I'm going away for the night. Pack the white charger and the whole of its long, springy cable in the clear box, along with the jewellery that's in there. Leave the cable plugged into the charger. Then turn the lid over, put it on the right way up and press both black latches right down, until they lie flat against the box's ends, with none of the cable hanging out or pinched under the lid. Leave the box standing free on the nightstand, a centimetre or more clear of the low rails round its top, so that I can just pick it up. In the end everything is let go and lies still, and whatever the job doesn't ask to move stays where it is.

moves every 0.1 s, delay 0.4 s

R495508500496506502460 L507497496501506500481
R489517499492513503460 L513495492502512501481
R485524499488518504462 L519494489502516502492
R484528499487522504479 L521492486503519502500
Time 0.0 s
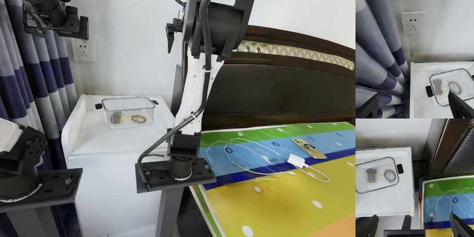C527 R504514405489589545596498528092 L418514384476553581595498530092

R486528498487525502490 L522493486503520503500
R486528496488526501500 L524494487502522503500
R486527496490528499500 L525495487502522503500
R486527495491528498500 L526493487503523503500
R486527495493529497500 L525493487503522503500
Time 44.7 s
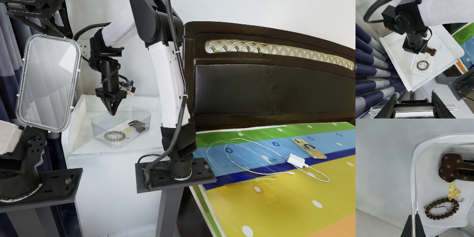C527 R444577394504600496588495452003 L433510355518573566597497477045

R505504501 L497483501508499501490
R505504501 L497483501508500501490
R505504501 L497483501508500501490
R505504501 L498483501507500501490
R505504501 L499483500507501501490
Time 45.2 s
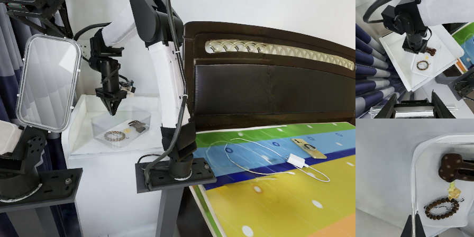C527 R444577394504600496587495452003 L433510355518573565597497476045

R505504501 L499483500508501502490
R505504501 L500482500508501502490
R505504501 L499483500507501502490
R505504501 L498483501508500501490
R505504501 L497482501508500501490
R505504501 L498483501507500501490
R505504501 L499483500508501501490
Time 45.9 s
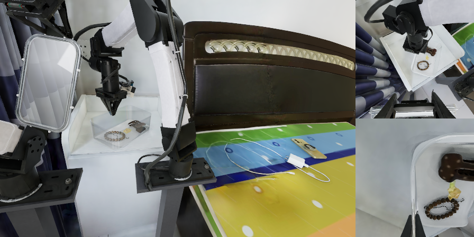C527 R444577394504600496587495452003 L433510355518573566597497477045

R505504501 L499482500508501502490
R505504501 L499483500507501502490
R505504501500501498528 L499483501508501502490
R505504501500501498528 L498482501508500501490
R504503501500501498517 L498483500508500501490
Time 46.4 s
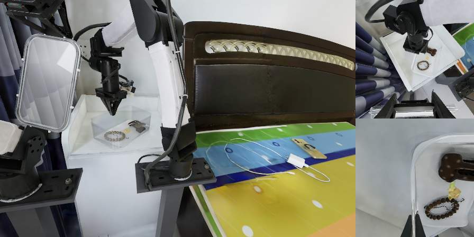C527 R444577394504600496587495452003 L433510355518573566597497477045

R500498501 L499483501507500502490
R500496501 L499483500507501502490
R499496501 L498483501508500501490
R500477501 L497482501508500501490
R500458501 L498483501508500501490
R508451505504503503540 L499482501508501501490
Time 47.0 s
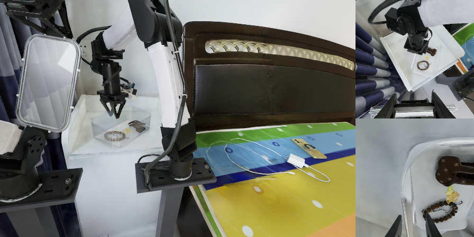C527 R446579394506600494587492451029 L433510355518573565597497477045

R516451509508506505540 L499483500507501501490
R530461506508509505520 L500482500508501501490
R538470503509510504500 L500482501508501502490
R543481500507510502500 L499483500508501502490
R530486501506507501500 L498483501508500502490
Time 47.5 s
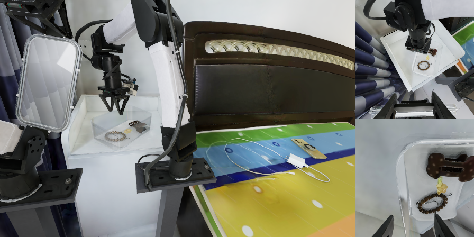C527 R449573393509599491586488450060 L433510355518573566597497478045

R529486502507507501500 L497482501508500501490
R533487502508507501500 L497483501508500501490
R542485502508509501500 L498482501508500501490
R531485503508506501500 L499483500507501502490
R531486502508506500500 L500483500507501502490
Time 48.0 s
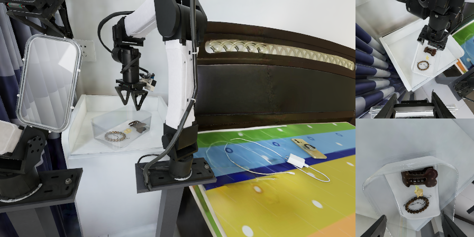C527 R464567394505600493577492437070 L433510355518573565597497477045

R534488501508506500500 L499482501508501502490
R543488502508508500500 L498482501508500502490
R531488503508504500500 L497483501508500501490
R531489502507503499500 L497483501508500501490
R534490501507504499500 L498483501507500502490
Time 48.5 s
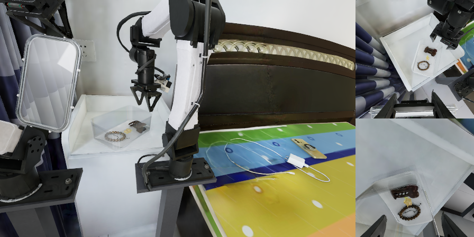C527 R479565393503600496567495426070 L433510355518573565597497477045

R543489501508507499500 L500483500507501502490
R531488502508503499500 L498483501508500502490
R531490501507503498500 L497482501508500501490
R535492501506504498500 L497483501508500501490
R543493500507507498500 L498483501508500502490
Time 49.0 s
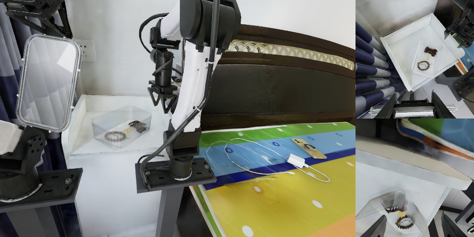C527 R494564394502600500556499417070 L433510355518573565597497477045

R530492501506503498500 L500483500507501502490
R530493500506502498500 L499483500507501502490
R534495500506503497500 L497482501508500501490
R542496499506506497500 L497482501508500501490
R528494499505502497500 L498483501508500501490
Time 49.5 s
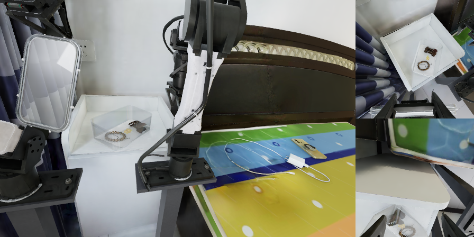C527 R507563394502600503545502411070 L433510355518573566597497477045

R528496500504502497500 L500483500508501502490
R533497501505503496500 L500483500507501502490
R541500500504506496500 L498483501507500502490
R528500499502502496500 L497483501508500501490
R528502499501502496500 L497482501508500501490
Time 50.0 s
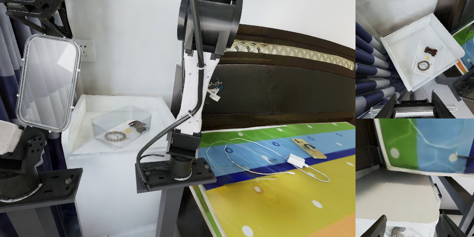C527 R522564394503600506534505406070 L433510355518573566597497477045

R533504499502504496500 L498482501508500501490
R541506499502507496500 L499483500508501502490
R528503498501503496500 L499483500508501502490
R528503499500503496500 L499483501507501502490
R534503500501504496500 L498483501507500502490
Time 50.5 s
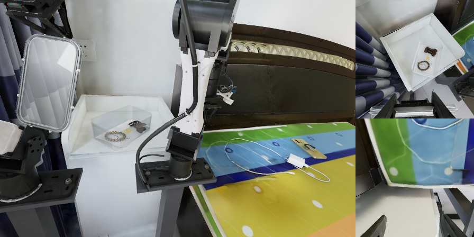C527 R537566395507599510522508403070 L433510355518573566597497477045

R542505500501507495500 L498482501508500502490
R531499502502504495500 L498482501508500501490
R532496505502504494500 L498483501508500501490
R539495507503505493500 L498483501508500502490
R548497507503508493500 L499483501507500502490
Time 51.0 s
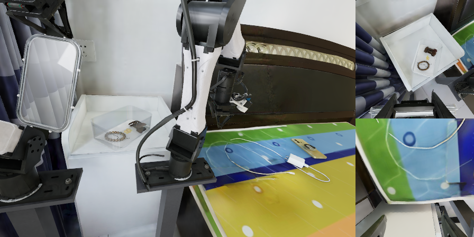C527 R551572393508599508510507401070 L433510355518573566597497477045

R536494505503505494500 L497483501508500502490
R536494506503505493500 L497482501508500501490
R541494507503506493500 L497482501508500501490
R549497507503508493500 L498483501508500502490
R537494505502505493500 L499483500508501502490
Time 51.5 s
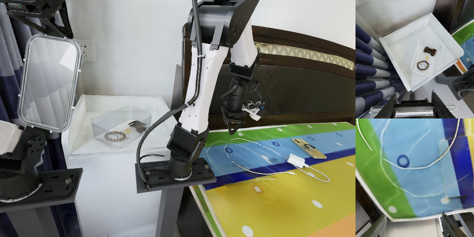C527 R563576393510599507498508400070 L434510355519573565597496476045

R537494505501505493500 L498483501507500502490
R542494507502506493500 L498483501508500502490
R550497506502509492500 L498482501508500502490
R537494504501507493500 L498482501508500501490
R537494505501508493500 L498482501508500501490
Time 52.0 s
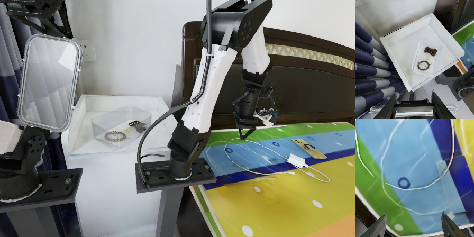C527 R575580393513599508488509401070 L433510355518573566597497477045

R543493506502509493500 L497483501508500501490
R551496505502511492500 L498483501508500502490
R539494503501508493500 L498483501508500502490
R538494504501508493500 L498483501507500502490
R543494506502509493500 L498483501507500501490
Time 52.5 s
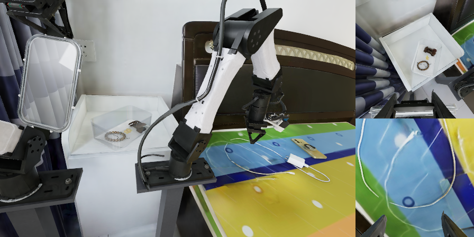C527 R589583394516598507479510403070 L433510355518573565597497477045

R551496505502511493500 L498482501508500501490
R539495503501509494500 L498482501508500502490
R538494503501509493500 L498483501508500501490
R542494504501510493500 L497483501508500501490
R550496503501511493500 L498483501508500502490
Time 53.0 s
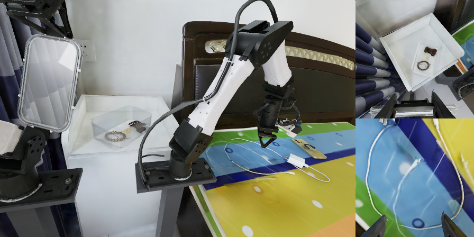C527 R604587395520598506467513406070 L433510355518573566597497477045

R537495500500509495500 L499483500508501502490
R536495500500509495500 L498483500507500502490
R540495503500510494500 L498483501508500502490
R546496503501511493500 L498483501508500501490
R535496500500509495500 L498483501508500501490
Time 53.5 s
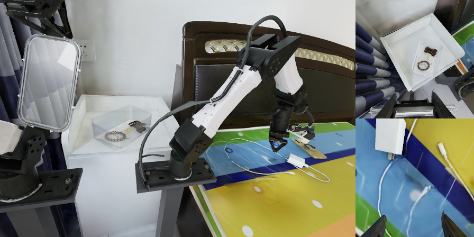C527 R619591395524597505456516412070 L433510355518573566597497477045

R531494500500508495500 L498483501508500501490
R529491502500507495500 L498483501507500501490
R529490503500506494500 L498483501507500501490
R524491501499506495500 L498483501508500501490
R521491500499505495500 L498483501508500501490
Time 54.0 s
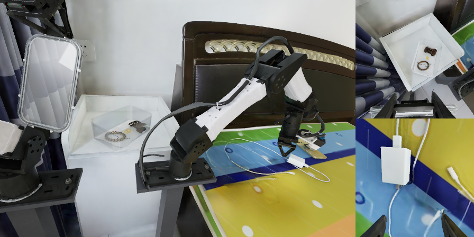C527 R633596395526597503445517418070 L433510355518573565597497477045

R518491500499505495500 L498483501508500501490
R517490500499504495500 L499483500507501501490
R516490500499504496500 L499483500507501501490
R516490500499503496500 L500484500507501501490
R516490500499503496500 L500486500506501501490
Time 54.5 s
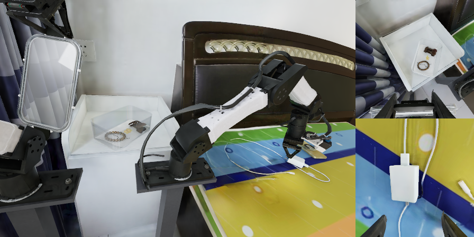C527 R640597396527596502441519422070 L433510355518573566597497477045

R513489500499502496500 L500486500506501501490
R510488501499502495500 L499486500506501502490
R507488501499501496500 L499486500506501501490
R507487501499501496500 L499486500506501501490
R507487501499501496500 L500486500506501501490
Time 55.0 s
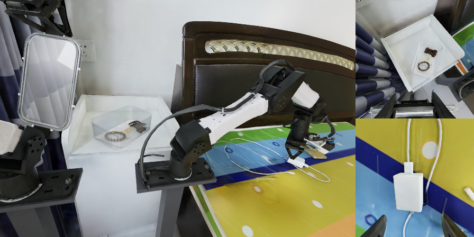C527 R644598396528596501438519424070 L433510355518573566597497478045

R507487501499501496500 L500486500506501501490
R507487501499501496500 L500486500506501501490
R507488501499500496500 L500486500506501501490
R507488501499500496500 L500486500506501501490
R507488501499500496500 L500486500506501501490
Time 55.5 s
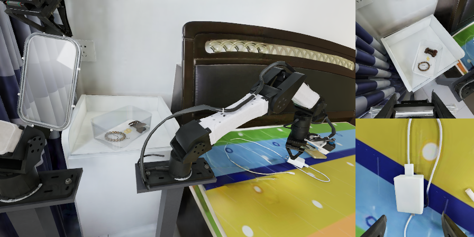C527 R644598395528596501437519425070 L433510355518573566597497478045

R507488501499500496500 L500486500506501501490
R507488501499500496500 L500486500506501501490
R506488501499500496500 L499486500506501501490
R504491501 L499486500506501501490
R502493501 L500489500505501501490
R502493502 L501491500504501501490
R502493502 L500491500504501501490
R502493502 L499491500504500501490
R502493503 L499491500504500501490
R502493503 L500491500504500501490
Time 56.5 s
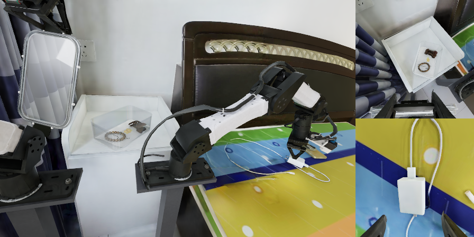C527 R646597395530595500437520425070 L433508355518572567597497477045

R502493503 L499491500504500501490
R501494502 L499491500504500501490
R501494502 L498491500504500501490
R501495502 L499491500504500501490
R501495502 L499491500504500501490
R501495502 L499491500504500501490
R503501503500499499494 L499491500504500501490
R506507503500499499494 L499491500504500501490
R508512503 L499491500504500501490
R506517502500498500500 L498491500504500501490
R504517501 L498491500504500501490
R504510501 L499491500504500501490
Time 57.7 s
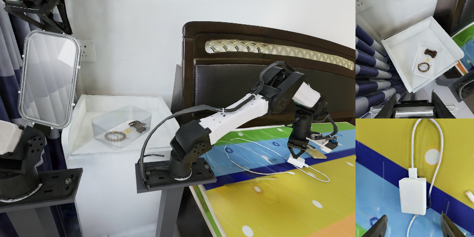C527 R647596396532595500438521425065 L433508355518572567597498477045

R505507501 L500491500504501501490
R506506501 L500491500504500501490
R505508501500498499500 L500491500504500501490
R504510501 L499491500504500501490
R503510500 L498491501504499501490
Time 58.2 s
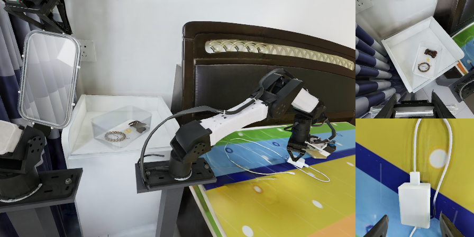C527 R648601396531595500438520424065 L433508355518572568597498477045

R503507500 L498491501504499501490
R502504500 L498491501504499501490
R502501500 L498491501504499501490
L498491501504499501490
L498491500504499501490
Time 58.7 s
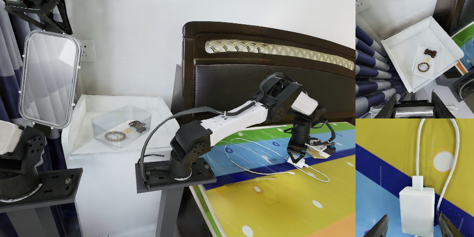C527 R650604396532595500439521424065 L433508355518572567597498476045

L498491500504499501490
L498491501504499501490
L498491501504499501490
L498491500504500501490
L499491500504500501490
L499491500504500501490
L498491501504499501490
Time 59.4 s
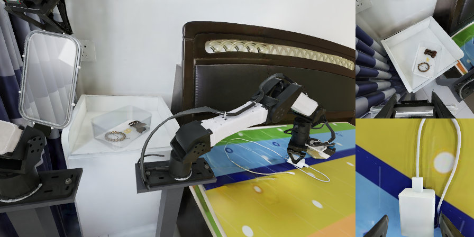C527 R650604396532595500439521423065 L433508355518572567597498476045

L498491501504499501490
L498491501504499501490
L498491500504499501490
L498491500504499501490
L498491501504499501490
L498491501504499501490
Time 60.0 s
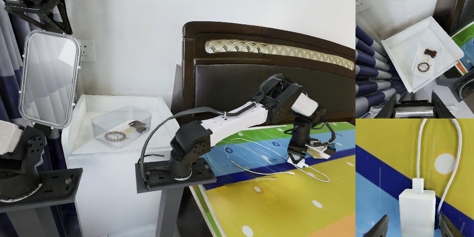C527 R650604396532595501440521423065 L433508355518572567597498476045

L498491500504499501490
L498491500504499501490
L498491501504499501490
L498491501504500501490
L499491500504500501490
L499491500504500501490
L498491500504500501490
R499502499501499500492 L498491501504499501490
R499504498501499500492 L499491500504500501490
R495506496500499502466 L499491500504500501490
R493502496499500503470 L498491501504499501490
R495499498499500502482 L498491500504499501490
R495499498499500501482 L498491500504499501490
R495499498499500501482 L498491500504499501490
R495499498 L498491501504500501490
R495499498 L498491500504500501490
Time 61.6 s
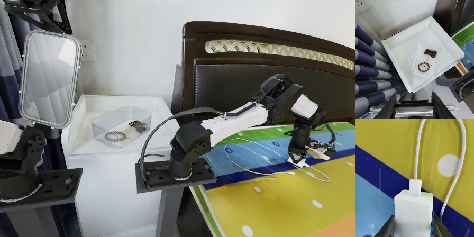C527 R651606396533594502440523423047 L433508355518572567597498476045

R495499498 L499493500503500501490
R495499498 L499494500503500501490
R495499498 L499495500503500501490
R495499498 L499495501503500501490
R495499498 L499495500503500501490
R495499498 L498495500
R495499498 L498496500
R495499498 L499496500
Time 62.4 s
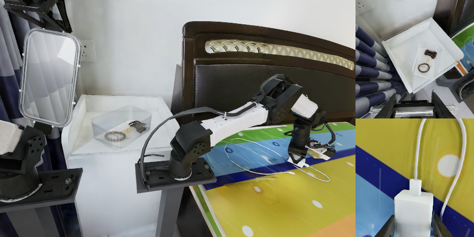C527 R651606396533594502440523423047 L433507355518571569597498476045

R495499498 L499496500
R495499498 L499496500
R495499498 L499496500
R495499498 L499496500
R495499498 L499496500
R495499498 L500496500
R495499498 L500496500
R495499498 L499496500
R495499498 L498496500
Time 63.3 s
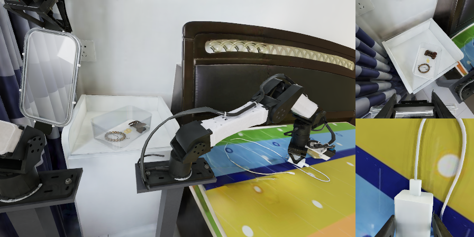C527 R651606396533594502440523423047 L433507355518570569597498477045

R495499498 L499496500
R495499498 L500496500
R495499498 L499496500
R495499498 L498496500
R496499498 L499496500
R496499498 L500496500
R485477498498497502490 L499496500
R475456498498494502490 L499496500
R469437501499492501490 L499496500
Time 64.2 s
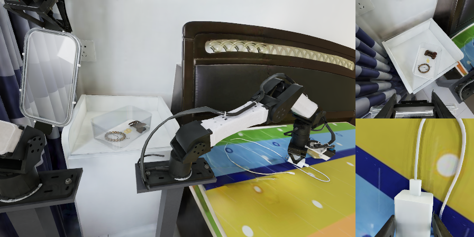C527 R651606396533594502440523423046 L433507355518570569597498477045

R472420506501491497490 L499496500
R486431512503492494490 L499496500
R477437517501493495490 L500496500
R462447516498493500490 L500496500
R449447515496494503490 L499496500
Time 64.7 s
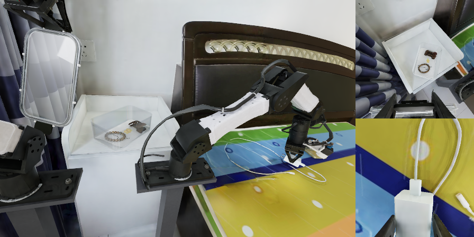C527 R639596391525597499442514420046 L433507355518570569597498477045

R451439517497495501490 L498497500
R453434516497496499490 L499497500
R453436514497498498490 L500497500
R452440512496498498490 L499497500
R450442511496499499490 L499497500
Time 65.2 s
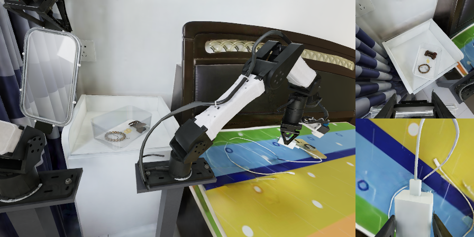C527 R622578395518598497449507414046 L433507355518570569597498476045

R452443511498499496490 L499497500
R455440514502500492490 L499497500
R454437514506500488490 L500497500
R451438511509500487490 L500497500
R448442509511500487490 L499497500
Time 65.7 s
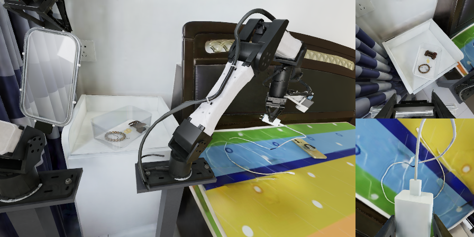C527 R600560399511599490454496411046 L433507355518570569597498476045

R447446507512501487490 L499497500
R447448507514501488490 L500497500
R447449507516501489490 L499497500
R448450506519500492490 L499497500
R447450506520500494490 L499497500
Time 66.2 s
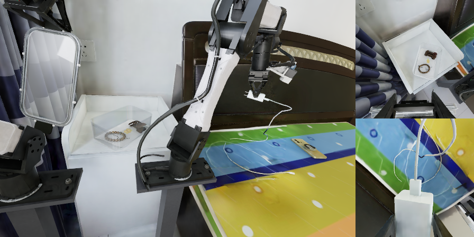C527 R577536405524597501460511409046 L433507355518570569597499476045

R446452506521497496490 L499497500
R444453507522495498490 L500497500
R449460505519492499490 L500497500
R455466503515490500490 L499497500
R459471503513489500490 L499497500
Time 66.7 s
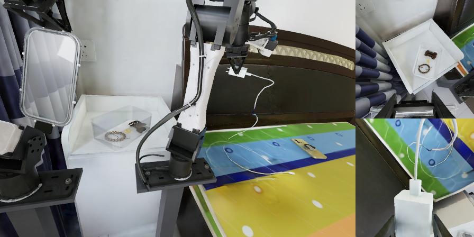C527 R556519407532592522466533412046 L433507355518570569597499476045

R459472504512487500490 L500497500
R458470502512486500490 L499497500
R461469501513486501490 L499497500
R461468500513486501490 L499497500
R459467500513485502490 L499497500
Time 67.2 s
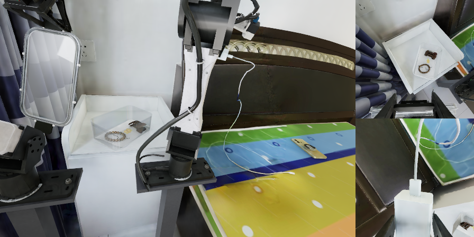C527 R534506409527585544482550415046 L433507355518570569597499476045

R460468501512486502490 L500497500
R460469500512485503490 L500497500
R460469499511485504490 L499497500
R462470498511485504490 L499497500
R461469498511485505490 L499497500
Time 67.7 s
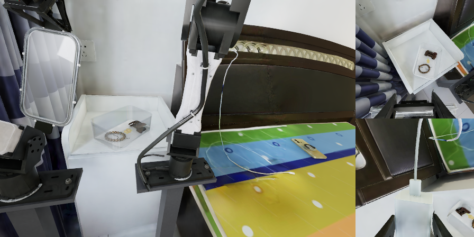C527 R517498409516580558499559419046 L433507355518570569597499476045

R459470499510484505490 L499497500
R459469499510484505490 L499497500
R458471501509484505490 L500497500
R457474501508484505490 L500497500
R458474501508484505490 L500497500
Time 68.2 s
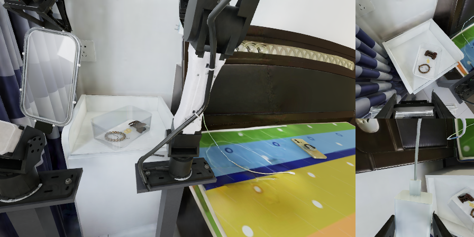C527 R503491409501575566512566426046 L433507355518570569597499476045

R458473500508484505490 L499497500
R457471500509484505490 L499497500
R455471500509483504490 L499497500
R455471500509483504490 L499497500
R455471500510483504490 L499497500
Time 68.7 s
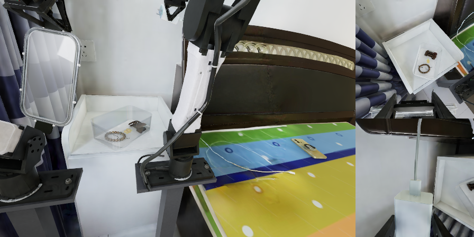C527 R487483408483569571524572435046 L433507355518570569597499476045

R455472499510483504490 L499497500
R468477498508488503490 L500497500
R468476498510488504490 L500497500
R465474498512487505490 L500497500
R461472497513486505490 L499497500
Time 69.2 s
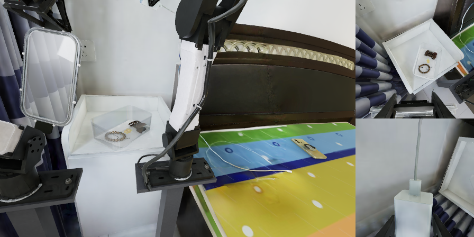C527 R470475409466562571533578447046 L433507355518570569597499476045

R459474496513486504490 L499497500
R456473497514486504490 L499497500
R458473497514486504490 L499497500
R460473497514487504490 L499497500
R462473496514488505490 L500497500
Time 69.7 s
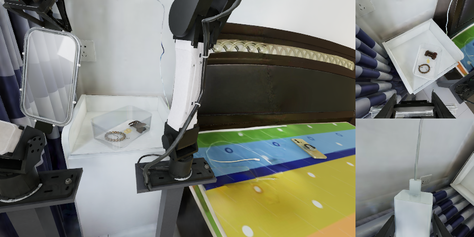C527 R455467409450550571536586465046 L433507355518570569597499476045

R465475494513489504490 L500497500
R471479494511491503490 L499497500
R481484495508494502490 L499497500
R485484492506494504490 L499497500
R488481488505494505490 L499497500
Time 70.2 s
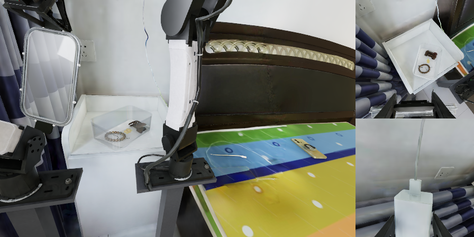C527 R440461409439537570536592483046 L433507355518570569597499476045

R488482485505493506490 L500497500
R489483486504493505490 L500497500
R491486486503494505490 L500497500
R492485485503494505490 L499497500
R492485485503494505490 L499497500
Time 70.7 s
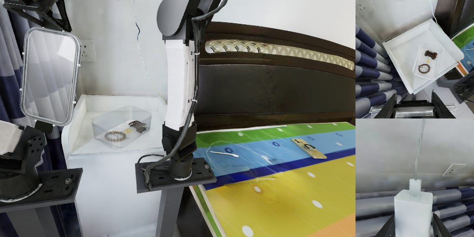C527 R433458408433531567534593491046 L433507355518570569597499476045

R493485484502494505490 L499497500
R495485486502495505490 L499497500
R497485488502496505490 L499497500
R498485490502497504490 L500497500
R498485490502497504490 L500497500
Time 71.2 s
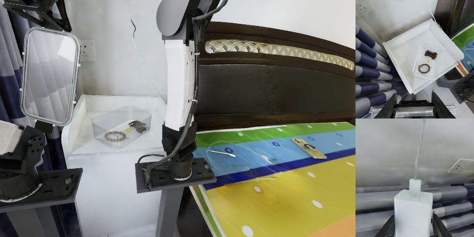C527 R430457406430530565533594493046 L433507355518570569597499476045

R498485491503497505490 L500497500
R497489493502497504490 L499497500
R497491493501497503490 L499497500
R499489491502497503490 L500497500
R499488492502498504490 L500497500
